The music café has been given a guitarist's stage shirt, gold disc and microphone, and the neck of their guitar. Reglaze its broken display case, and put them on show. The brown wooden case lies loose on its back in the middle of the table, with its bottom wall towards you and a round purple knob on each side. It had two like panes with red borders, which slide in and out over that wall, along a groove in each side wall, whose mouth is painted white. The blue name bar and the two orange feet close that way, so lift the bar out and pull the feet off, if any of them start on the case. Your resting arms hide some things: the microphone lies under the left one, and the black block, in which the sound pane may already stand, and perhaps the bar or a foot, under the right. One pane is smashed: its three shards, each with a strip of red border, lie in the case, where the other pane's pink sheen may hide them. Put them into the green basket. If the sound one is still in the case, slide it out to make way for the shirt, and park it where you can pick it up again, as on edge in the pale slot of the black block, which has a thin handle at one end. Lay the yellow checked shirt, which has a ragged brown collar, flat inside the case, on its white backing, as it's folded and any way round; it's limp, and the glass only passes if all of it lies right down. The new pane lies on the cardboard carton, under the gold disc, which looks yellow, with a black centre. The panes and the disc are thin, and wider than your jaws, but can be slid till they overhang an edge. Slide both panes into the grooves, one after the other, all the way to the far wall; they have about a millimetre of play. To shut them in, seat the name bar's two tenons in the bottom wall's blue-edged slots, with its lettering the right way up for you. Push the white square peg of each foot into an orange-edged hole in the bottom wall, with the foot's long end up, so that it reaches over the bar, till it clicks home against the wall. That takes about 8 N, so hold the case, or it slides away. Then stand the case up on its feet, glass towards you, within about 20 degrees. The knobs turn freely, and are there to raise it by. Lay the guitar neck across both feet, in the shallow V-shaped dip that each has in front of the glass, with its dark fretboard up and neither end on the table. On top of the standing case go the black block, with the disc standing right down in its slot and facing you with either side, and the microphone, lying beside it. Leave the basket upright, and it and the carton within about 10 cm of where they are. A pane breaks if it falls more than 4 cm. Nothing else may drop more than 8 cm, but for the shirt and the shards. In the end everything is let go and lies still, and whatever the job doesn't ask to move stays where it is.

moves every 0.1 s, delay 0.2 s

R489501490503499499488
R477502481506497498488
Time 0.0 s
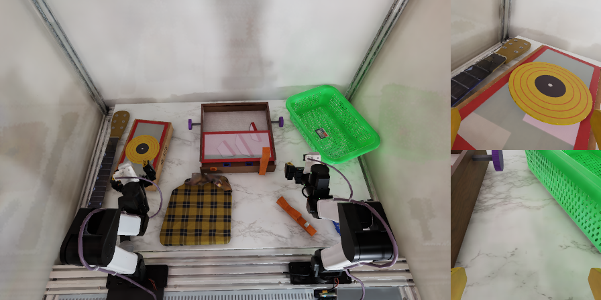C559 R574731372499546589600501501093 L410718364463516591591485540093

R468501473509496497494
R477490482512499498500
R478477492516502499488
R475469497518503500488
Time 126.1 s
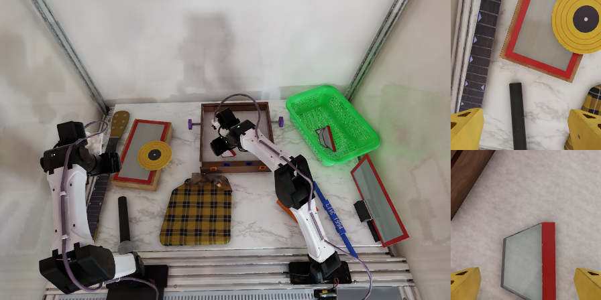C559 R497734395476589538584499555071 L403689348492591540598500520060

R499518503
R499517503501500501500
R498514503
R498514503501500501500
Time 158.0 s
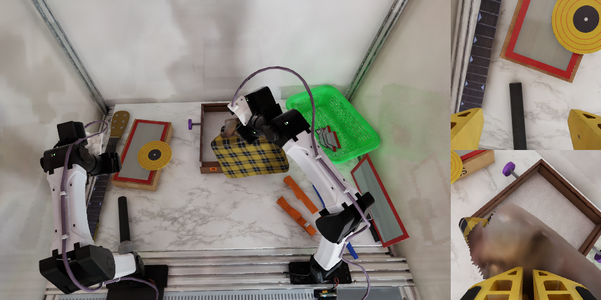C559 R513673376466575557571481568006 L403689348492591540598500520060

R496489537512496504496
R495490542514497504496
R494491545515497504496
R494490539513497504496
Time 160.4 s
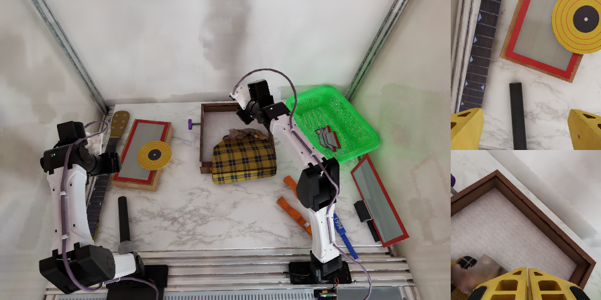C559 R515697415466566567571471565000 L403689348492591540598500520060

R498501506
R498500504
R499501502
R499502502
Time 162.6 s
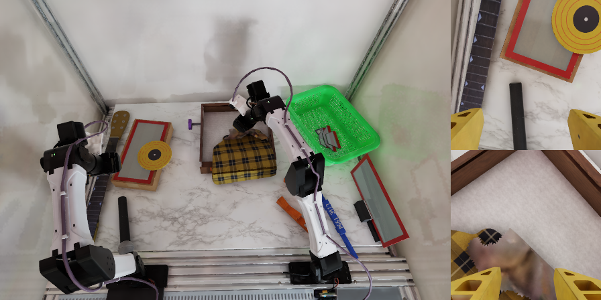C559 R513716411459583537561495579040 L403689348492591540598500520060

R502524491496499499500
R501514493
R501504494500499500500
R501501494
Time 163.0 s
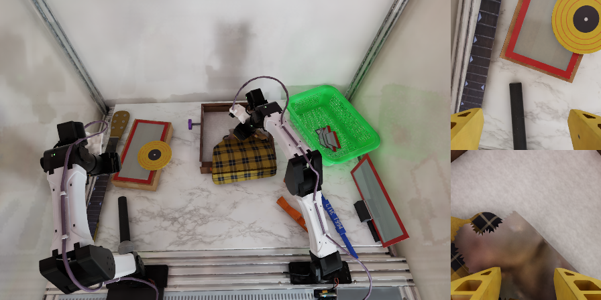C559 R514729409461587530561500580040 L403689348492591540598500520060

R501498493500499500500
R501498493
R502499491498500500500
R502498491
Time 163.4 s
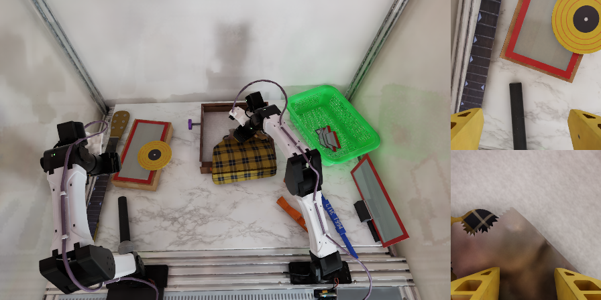C559 R514732409461587530560500580040 L403689348492591540598500520060

R502495491
R502495491
R502494491
R502494491
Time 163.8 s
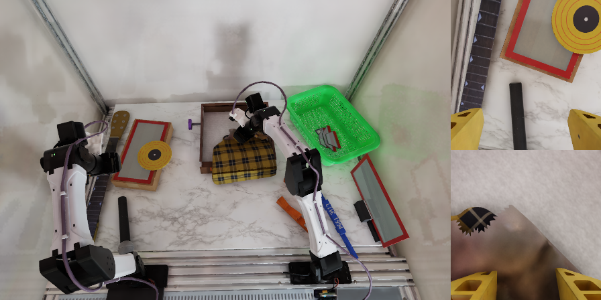C559 R514733409461587530560500580040 L403689348492591540598500520060

R502494491
R502494491
R502491492
R501490493
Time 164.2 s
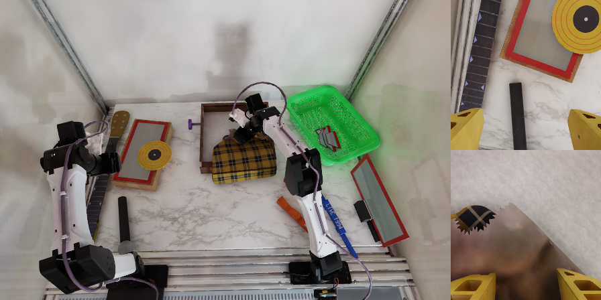C559 R514734408461588529560500580040 L403689348492591540598500520060

R501491495
R500493497
R500497498
R501501497
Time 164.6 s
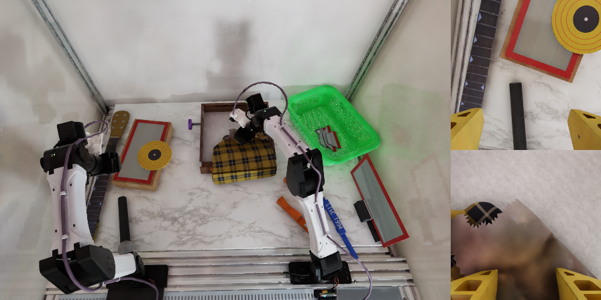C559 R514731407461587530560500580040 L403689348492591540598500520060

R501501498
R501501498
hold
hold
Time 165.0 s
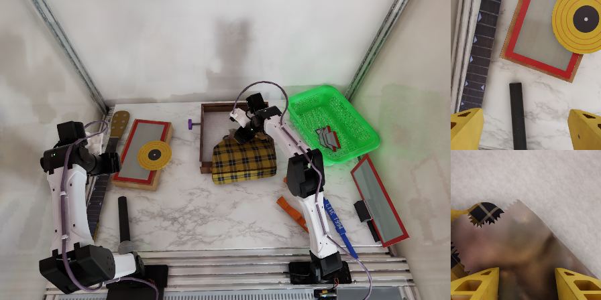C559 R515731407461587529560501580040 L403689348492591540598500520060

hold
hold
hold
hold
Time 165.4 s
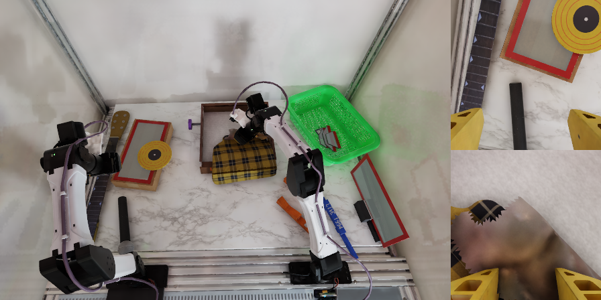C559 R515732406461588528560501580040 L403689348492591540598500520060

hold
R499507504502500500500
R499515507503500501500
R500519505502500500500
R500518504501500500500
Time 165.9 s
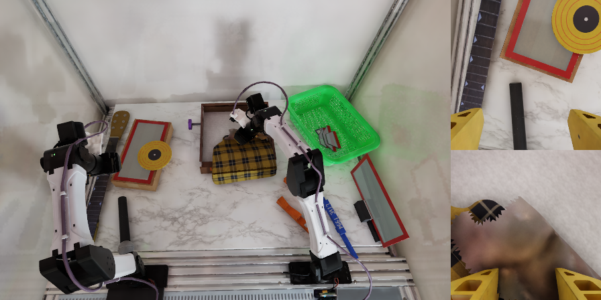C559 R515732406461588528560501580040 L403689348492591540598500520060

R501515504
R501517503500500500500
R501518502
R501518501
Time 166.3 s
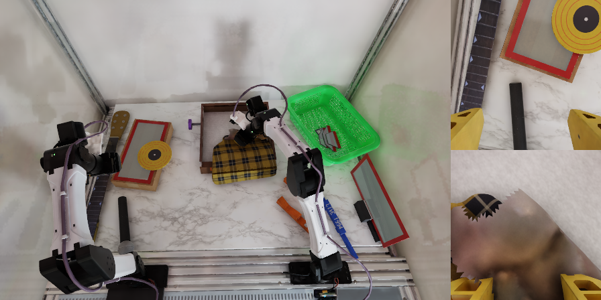C559 R515735406461588528560502580040 L403689348492591540598500520060

R501518501499500499486
R501518501499500499486
R502518501498500498492
R502519500
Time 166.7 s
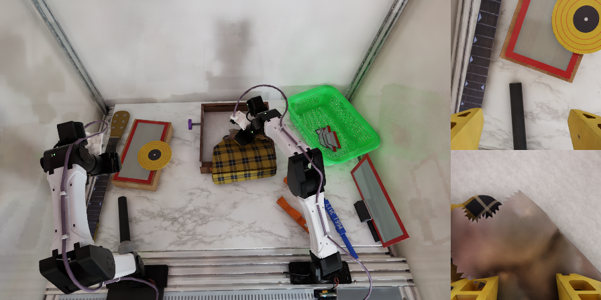C559 R515735406460587528560501580027 L403689348492591540598500520060

R502519501
R502518501
R502518501498500498483
R502518501498500498483
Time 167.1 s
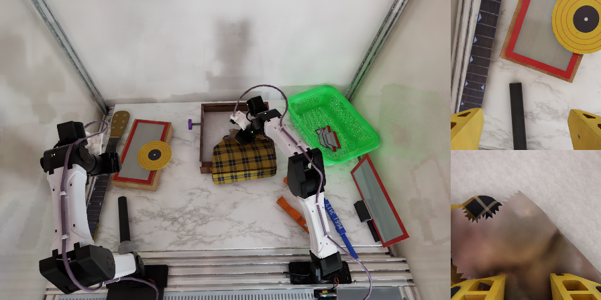C559 R515735406460587528560501580027 L403689348492591540598500520060

R502517500498500498491
R500516497498500498500
R500515497497500498500
R500515497497500498500
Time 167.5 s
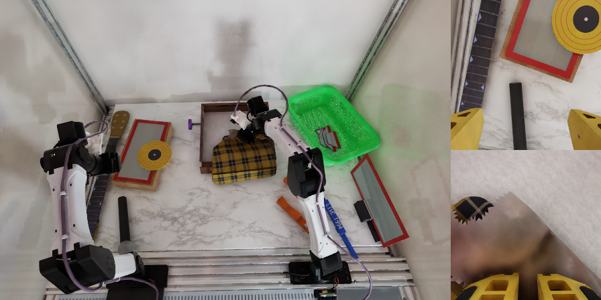C559 R515735407460587529560501580010 L403689348492591540598500520060

R501515497497500498491
R500515497497500498491
R500515496497500498494
R500515496497500498495
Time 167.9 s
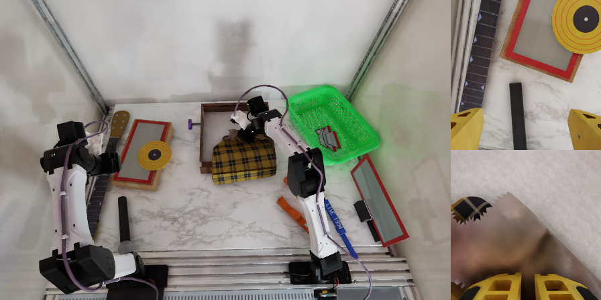C559 R515735407460587530560501580007 L403689348492591540598500520060

R500515496497500498495
R500514498
R500514499499500498495
R500503499502500499495
R500493499505500499495
R500482498508500499495
R501471497509501499495
R502459496510502499495
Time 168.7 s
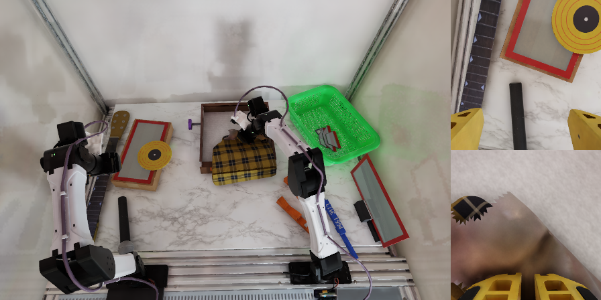C559 R515735408459586532560499580007 L403689348492591540598500520060

R502447494511503499495
R500433493513504500495
R498419495516505501495
R497426499516504502495
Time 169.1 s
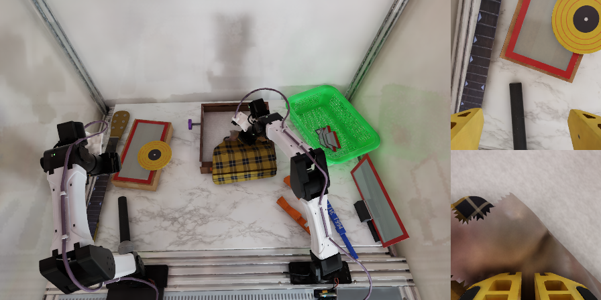C559 R517733405462586534562496579007 L403689348492591540598500520060

R495423499516504503495
R494423497516504503495
R494433498514504503495
R494440498512503504495
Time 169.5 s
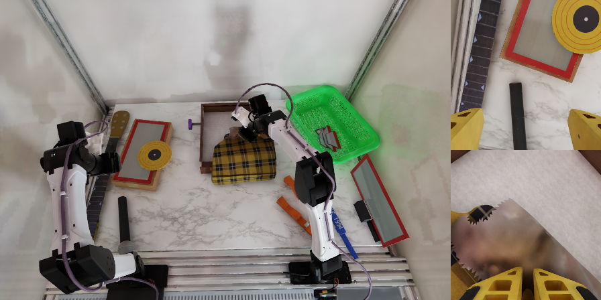C559 R517723405463583541563490577007 L403689348492591540598500520060

R495449498510502504495
R496455499509502503495
R496456499509502503495
R496456499509501503495
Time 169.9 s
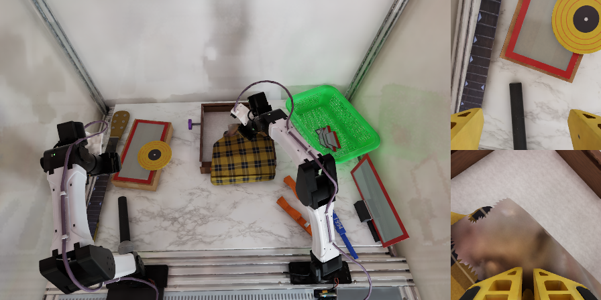C559 R516718404464582545565487575007 L403689348492591540598500520060

R496457499509501504495
R497462500508501504495
R499473502506501503495
R501487503504500501495
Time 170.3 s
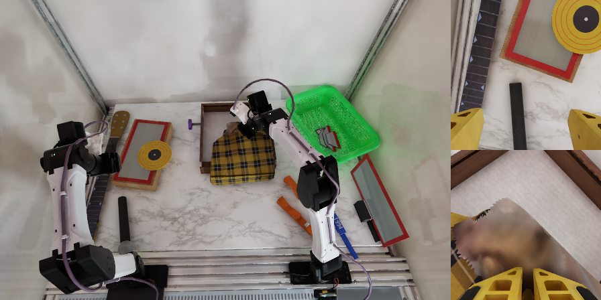C559 R515710403463579549565485574007 L403689348492591540598500520060

R501498505
R501500505
R500500505
R500500504
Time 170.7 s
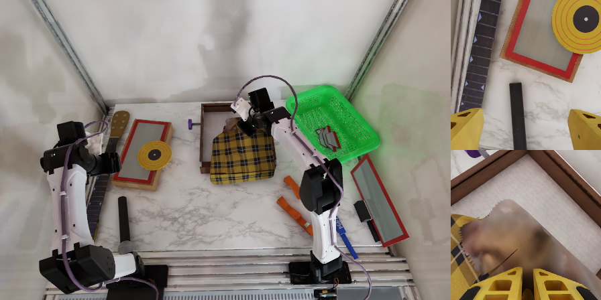C559 R515706403462577550566485574007 L403689348492591540598500520060

R499500504
R499500504
R499500504
R499500503
R499502503
R499503502
R499503502
R499503502
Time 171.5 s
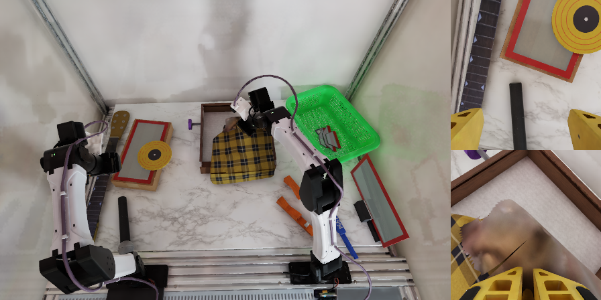C559 R514706403461577551565484574007 L403689348492591540598500520060

R499503502
R499503502
R500503501
R500503501
R500503501
R499504501
R500503500
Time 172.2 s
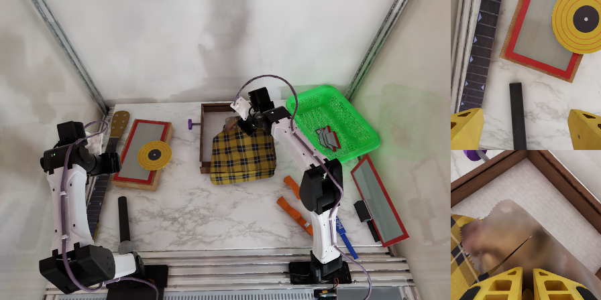C559 R514706404461576552565483574007 L403689348492591540598500520060

hold
hold
hold
R501490501502502500495
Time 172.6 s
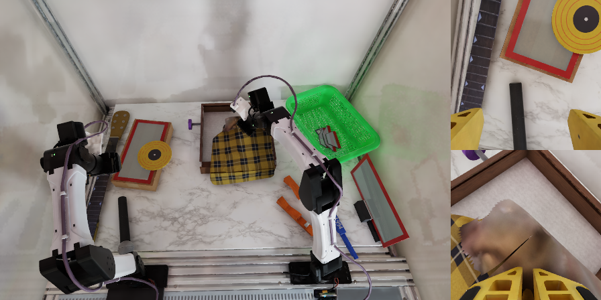C559 R514706404461576552565483574007 L403689348492591540598500520060

R501480502504504499495
R500469504507504499495
R500461505509505500495
R498462504509504500495
R498463504509504501495
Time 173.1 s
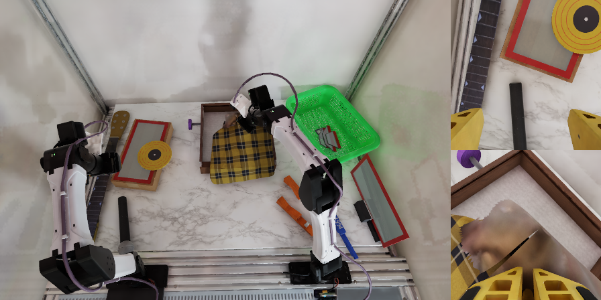C559 R514702406463574556566479572006 L403689348492591540598500520060

R498468508509504502495
R498474511509503502495
R498486514507503502495
R497495517506502502495
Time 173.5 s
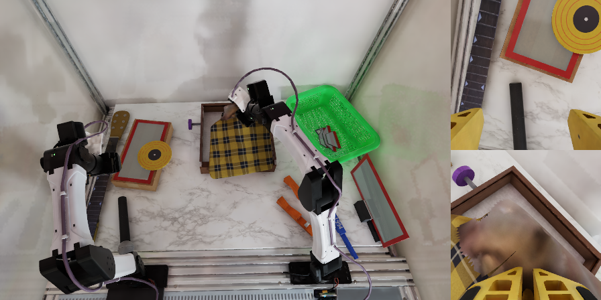C559 R513694409464569563568473569006 L403689348492591540598500520060

R497502517505501502495
R498506514503501501495
R499504511
R499503509
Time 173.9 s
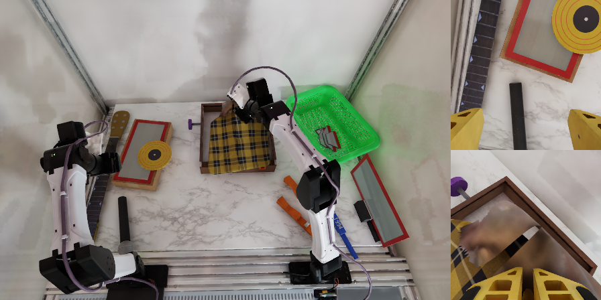C559 R512694413463566566568471567006 L403689348492591540598500520060

R499502508
R500503508
R501503509
R501502508
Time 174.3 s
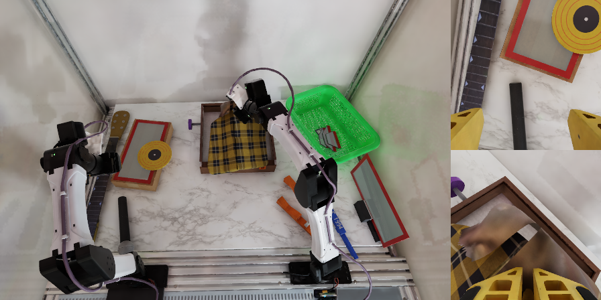C559 R511696415463565566569471567006 L403689348492591540598500520060

R502500506
R503498504
R503497503
R503497503
